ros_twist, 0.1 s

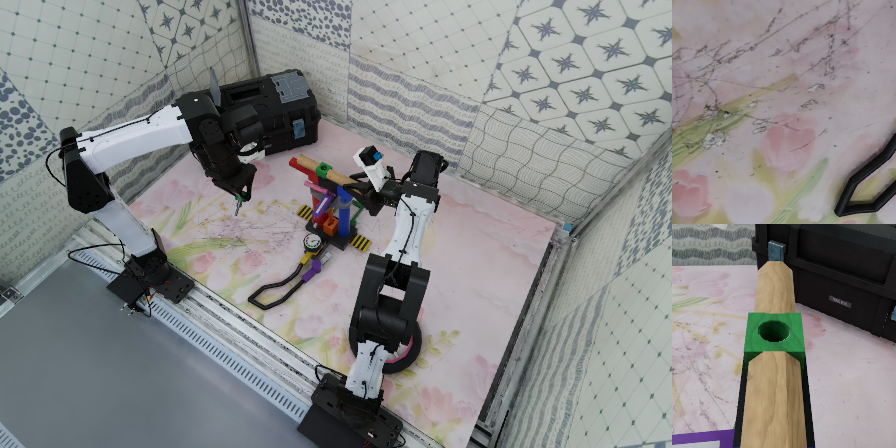R 373 -55 248, 1 95 -32, 100 -1 -1, 24. L 234 167 205, 4 -12 -99, 8 -99 12, 25. Camera -131 -339 964, 46 30 -84, 54 -84 0

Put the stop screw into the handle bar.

right_twist: {linear: {x: 0.000, y: 0.000, z: 0.000}, angular: {x: 0.00, y: 0.00, z: 0.00}}
right_gripper: {position: 0.000}
left_twist: {linear: {x: 0.051, y: -0.085, z: 0.131}, angular: {x: 0.10, y: -0.68, z: 0.04}}
left_gripper: {position: 0.000}
